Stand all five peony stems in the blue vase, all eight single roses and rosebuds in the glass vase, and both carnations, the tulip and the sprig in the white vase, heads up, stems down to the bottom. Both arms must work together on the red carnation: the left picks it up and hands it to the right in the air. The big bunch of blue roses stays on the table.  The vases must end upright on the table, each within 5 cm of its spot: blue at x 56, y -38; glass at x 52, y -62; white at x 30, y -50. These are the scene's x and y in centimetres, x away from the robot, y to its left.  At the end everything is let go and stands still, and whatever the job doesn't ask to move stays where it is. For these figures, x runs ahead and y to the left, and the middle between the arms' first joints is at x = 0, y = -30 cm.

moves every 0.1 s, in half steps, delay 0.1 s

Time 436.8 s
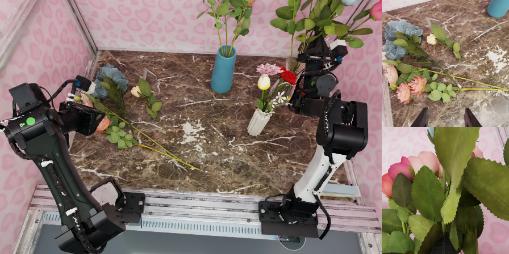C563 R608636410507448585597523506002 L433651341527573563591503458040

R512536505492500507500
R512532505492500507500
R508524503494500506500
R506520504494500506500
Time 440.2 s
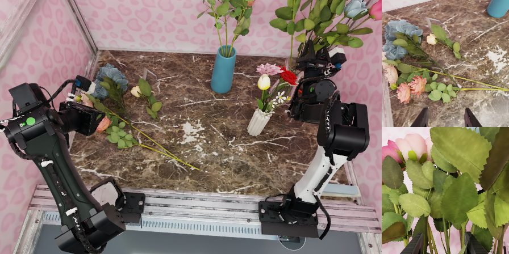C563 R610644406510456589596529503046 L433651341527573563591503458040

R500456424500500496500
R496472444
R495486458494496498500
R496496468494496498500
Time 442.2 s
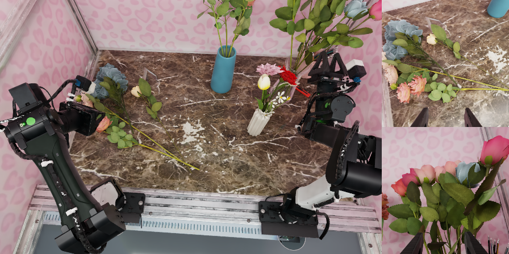C563 R611635386510459590596527502046 L433651341527573563591503458040

hold
hold
hold
L504508500498492498500
L508514497494484496500
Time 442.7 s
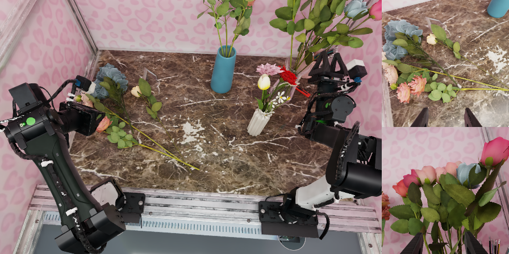C563 R611635386510458590596527502046 L433651341527573563591503459040

L512528497488468495500
L514534495486456495500
L510536495484444495500
L500536500484436495500
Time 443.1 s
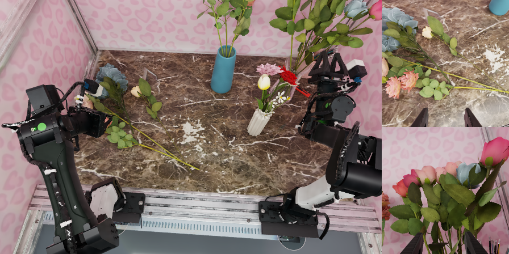C563 R611635386510458590596527502046 L438656340524576560594497466040

L492536503484430495495
L489538507484426495495
L488538505484424497495
L488534505486422497500
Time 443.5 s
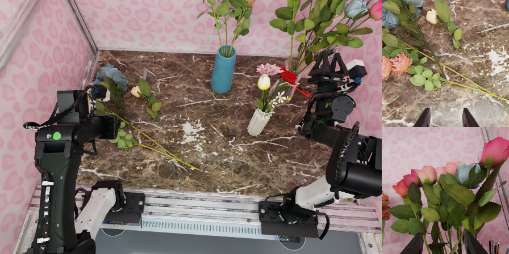C563 R611635386510458590596527502046 L442662338513582555599493488035

L488534505488422497500
L488538503486422497500
L492540499486424499500
L494542494484424499500
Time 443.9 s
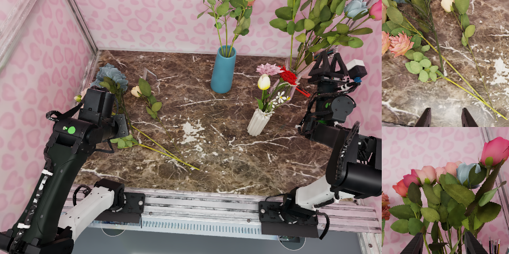C563 R611635386510458590596527502046 L446667338501587549598490516034

L493542492484426499495
L493542490484428499495
L495538488486430501500
L499538486486432501500
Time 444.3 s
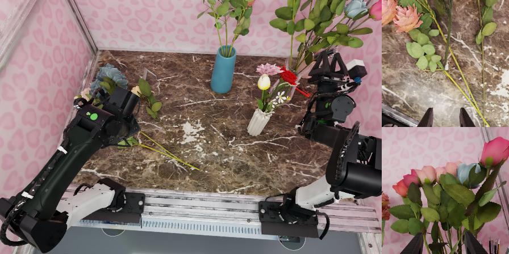C563 R611635386510458590596527502046 L449675337490593536589492545030

L499534484486434501500
L499532486486434501500
L503532486486436501500
L507530487486438501500
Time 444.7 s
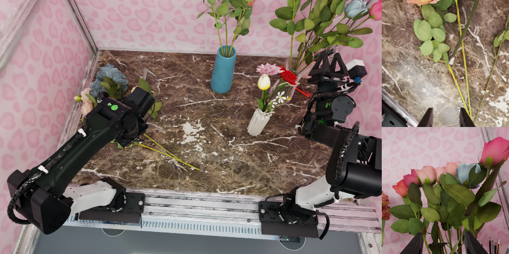C563 R611635386510458590596527502046 L451682336483596523572496569030

L513544493486444499494
L516558499486448499494
L512552501490460501500
L509554507496472500500
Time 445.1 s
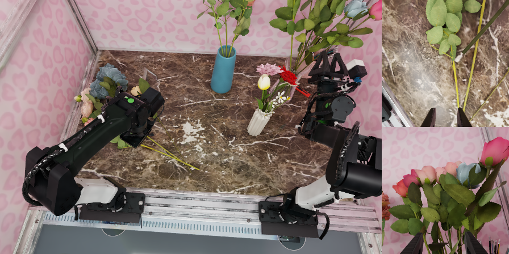C563 R611635386510458590596527502046 L454689336480598510552501586024

L503552510498482502500
L501550510498490504500
L499546510498494506500
L497538508500496506500
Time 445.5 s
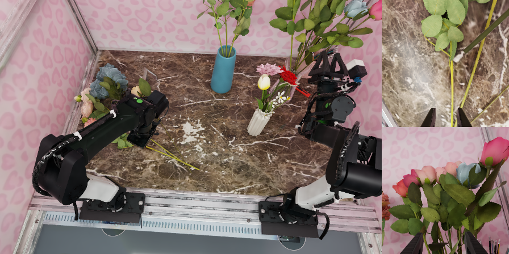C563 R611635386510458590596527502046 L457698338481598507545502589024

L492526505500496506500
L490522503498496506500
L490522501498496506500
L490524499497498508500
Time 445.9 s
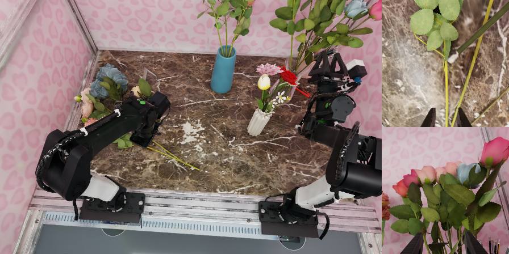C563 R611635386510458590596527502046 L458701339482598509544500590024

L488526497495498508500
L488524499495498508500
L486522497497498508500
L483516493497498508500
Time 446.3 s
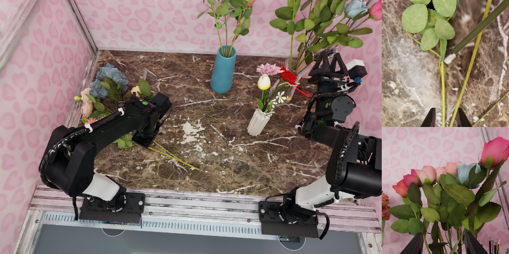C563 R611635386510458590596527502046 L459704341482598509544500590024

L483510491497498508500
L483508491495498508500
L483506491495498508500
L481506489495498510500
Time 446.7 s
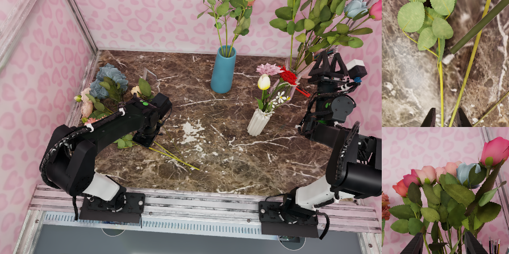C563 R611635386510458590596527502046 L459704341483598509544500590024

L481506489495498508500
L483504491497498508500
L485502493497498508500
L490500495498498506500
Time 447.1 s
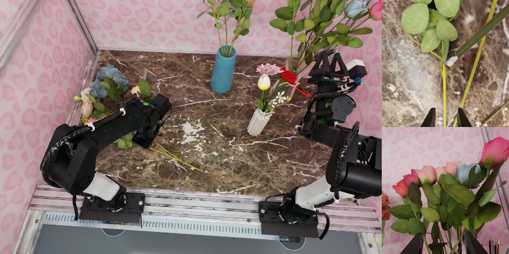C563 R611635386510458590596527502046 L458705340481598507544502590024

L494498496
hold
hold
hold
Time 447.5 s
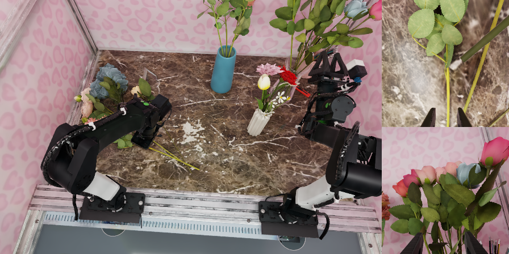C563 R611635386510458590596527502046 L457705339478597506543504590024

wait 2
L500512504
L496524504
L492538507
L493544513
L497542516
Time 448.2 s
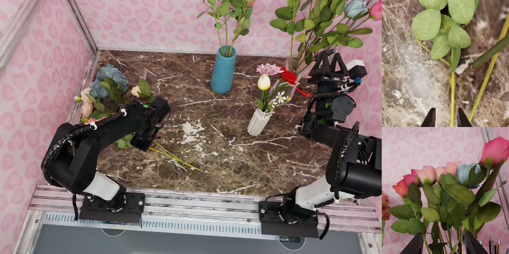C563 R611635386510458590596527502046 L455709338477597505542505591024

L504530520506502496500
L506524520506502496500
L504522520506502496500
L501524516
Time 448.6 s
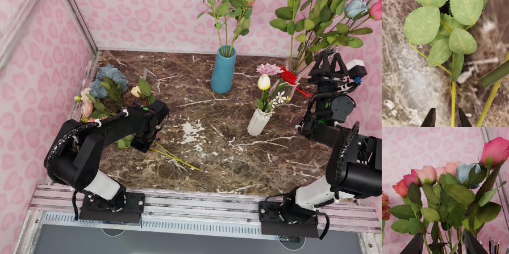C563 R611635386510458590596527502046 L454713339477597505541505591024

L501524512
L503518512
L503518514
L503518514
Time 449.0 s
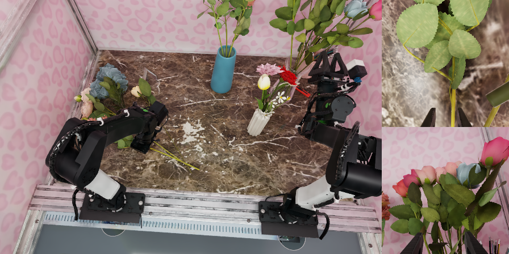C563 R611635386510458590596527502046 L453716339478597505541504591024

L503516512
L505510510
L505506510
L505506510
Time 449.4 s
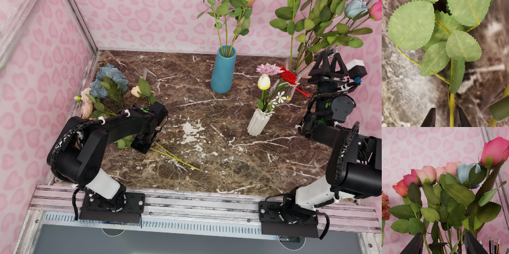C563 R611635386510458590596527502046 L453717340478597506541504591024

L503506508
L503506508
L502504506
L502502504
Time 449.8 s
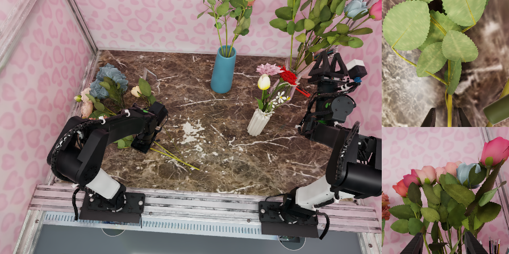C563 R611635386510458590596527502046 L453718341478597506542503591024

hold
hold
hold
hold
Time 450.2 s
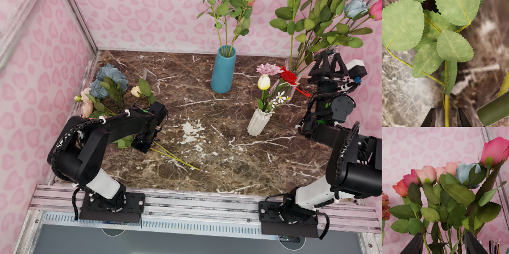C563 R611635386510458590596527502046 L454718341479597507542503591024

L500500498498500500476
L500500500498500500476
L500500500498500500492
hold
